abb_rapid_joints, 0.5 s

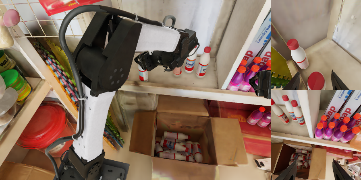R joints -7 54 44 -32 -13 -11, 295 -225 684, 74 14 -66, 18 -98 -1, 60. L joints -30 119 89 -51 -64 -79, 431 155 627, 51 75 -43, 82 -57 -2, 53. Camera -75 20 1043, 61 22 -76, 23 -97 -10
T_ROB_R: MoveAbsJ [-6.8,54.3,43.7,-32.1,-12.8,-10.9], vmax, fine, tool0;
T_ROB_R: g_MoveTo 60.3;
T_ROB_L: MoveAbsJ [-30.1,119.4,88.5,-51.4,-63.7,-79.2], vmax, fine, tool0;
T_ROB_L: g_MoveTo 52.7;

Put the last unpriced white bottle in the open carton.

T_ROB_R: g_MoveTo 60.0;
T_ROB_L: MoveAbsJ [-38.2,117.6,90.4,-59.6,-64.7,-84.7], vmax, fine, tool0;
T_ROB_L: g_MoveTo 54.0;
